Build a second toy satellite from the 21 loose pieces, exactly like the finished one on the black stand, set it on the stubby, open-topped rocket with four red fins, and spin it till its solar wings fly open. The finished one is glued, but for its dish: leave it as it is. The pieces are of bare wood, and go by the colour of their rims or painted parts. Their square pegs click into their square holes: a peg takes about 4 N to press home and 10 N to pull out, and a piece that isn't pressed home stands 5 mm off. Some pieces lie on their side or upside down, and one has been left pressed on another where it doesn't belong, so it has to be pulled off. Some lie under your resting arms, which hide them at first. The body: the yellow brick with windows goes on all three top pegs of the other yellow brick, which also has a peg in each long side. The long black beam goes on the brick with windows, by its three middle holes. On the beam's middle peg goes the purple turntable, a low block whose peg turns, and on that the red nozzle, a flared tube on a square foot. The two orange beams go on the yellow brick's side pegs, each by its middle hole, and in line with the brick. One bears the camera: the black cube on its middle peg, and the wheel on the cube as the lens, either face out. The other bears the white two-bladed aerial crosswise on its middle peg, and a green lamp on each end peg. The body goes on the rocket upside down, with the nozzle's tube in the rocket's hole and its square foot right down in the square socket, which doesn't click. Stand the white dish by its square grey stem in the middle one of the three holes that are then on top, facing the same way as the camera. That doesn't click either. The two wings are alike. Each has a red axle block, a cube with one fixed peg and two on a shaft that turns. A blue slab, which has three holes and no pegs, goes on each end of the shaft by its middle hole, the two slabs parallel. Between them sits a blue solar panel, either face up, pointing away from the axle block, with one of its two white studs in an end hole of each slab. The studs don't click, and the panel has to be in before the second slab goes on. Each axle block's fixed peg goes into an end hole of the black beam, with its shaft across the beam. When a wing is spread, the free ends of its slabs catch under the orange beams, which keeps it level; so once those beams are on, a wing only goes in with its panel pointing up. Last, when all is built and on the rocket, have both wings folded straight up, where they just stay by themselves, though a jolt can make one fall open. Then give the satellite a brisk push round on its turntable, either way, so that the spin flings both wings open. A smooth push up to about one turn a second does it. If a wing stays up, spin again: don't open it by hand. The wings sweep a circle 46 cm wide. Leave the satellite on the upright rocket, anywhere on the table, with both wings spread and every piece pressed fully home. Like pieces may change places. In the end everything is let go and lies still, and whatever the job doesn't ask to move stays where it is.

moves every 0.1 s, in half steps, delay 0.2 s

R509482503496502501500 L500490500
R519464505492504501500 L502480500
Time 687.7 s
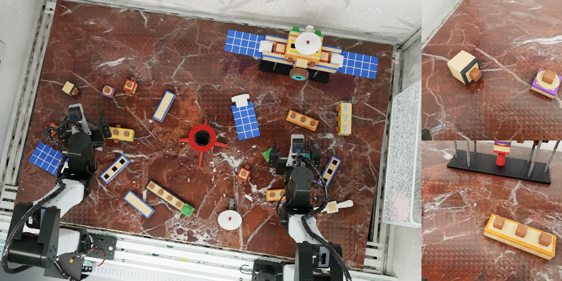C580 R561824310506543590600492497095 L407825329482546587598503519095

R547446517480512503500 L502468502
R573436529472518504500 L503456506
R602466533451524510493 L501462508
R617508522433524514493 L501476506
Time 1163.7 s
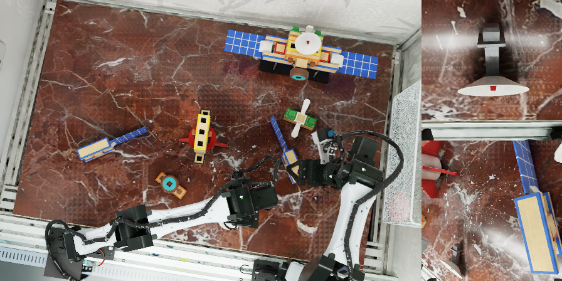C580 R561804288447581524585552510082 L515825253498598481599500489092

hold
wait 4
L500516498502500500500
L499532496
L503548493504502499500
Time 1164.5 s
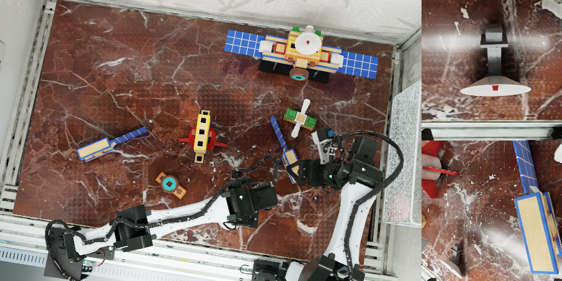C580 R561804288447581524585552510082 L514825253497598481599501489092

L513552492505502495500
L521546493505502491500
L521544493504502489500
L524532498502500490500
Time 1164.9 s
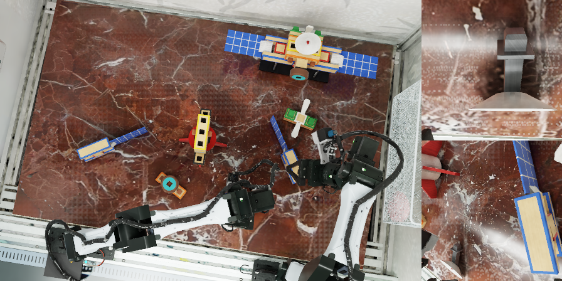C580 R561804288447581524585552510082 L512834252493598482599505488092

L522524499502500490500
L522512501502500490500
L518510499503500493500
L516504500501500494493
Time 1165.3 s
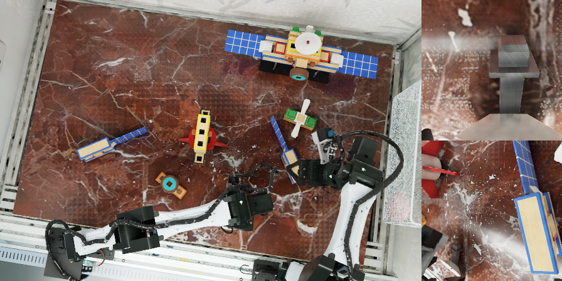C580 R561804288447581524585552510082 L513838251495598482599503488092

L516500500501500494493
L514500500
L514500500
L512500500
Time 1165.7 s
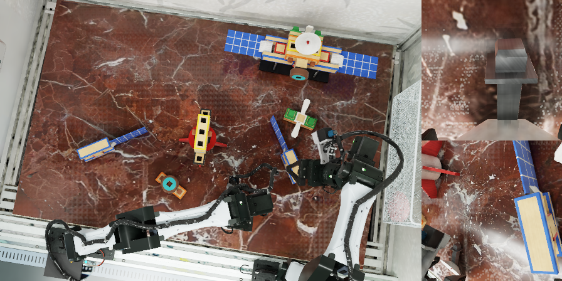C580 R561804288447581524585552510082 L513838251496598483599502488086

L508500499
L506500499500500498493
L504500499500500500493
hold
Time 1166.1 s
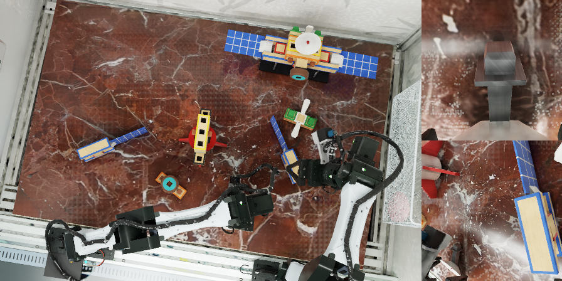C580 R561804288447581524585552510082 L514839251497599483599501488083

hold
hold
hold
L496504499500500502460
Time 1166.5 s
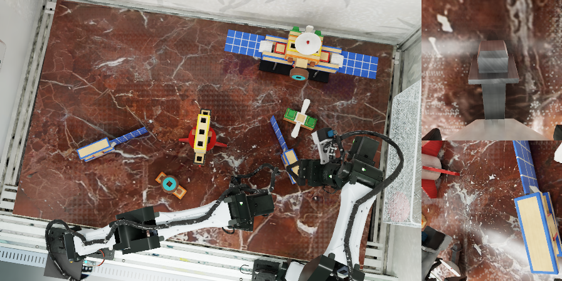C580 R561804288447581524585552510082 L515838251498599483599500488080

L496504499500500502460
L496504499500500502460
L496504499500500502460
L496504499500500502460
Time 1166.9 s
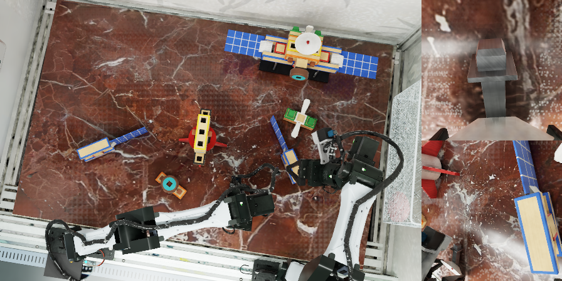C580 R561804288447581525585552510082 L515838251498599484599500489069

L496504501
L496504501
L496504501
L496504501
L496504501
L496504501
L496504501
L496504501
L496504501
L496504501
L496504501
L496504501
R472492492516494498500 L498468502498498498490
R445482486532488495500 L499432506497496494490
R418476478551480490491 L483402509493490493490
R408470482565476488491 L473374508490484487490
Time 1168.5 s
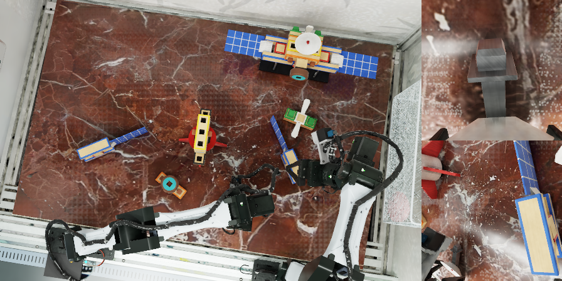C580 R558804287448581527585550515082 L514838251497599483599501489069

R408472494575474490489 L458346515484472478490
R409474502580472494493 L440336519480462473490
R410474508583470497490 L426342520471454472490
R408468510585470501494 L426352520467450471490
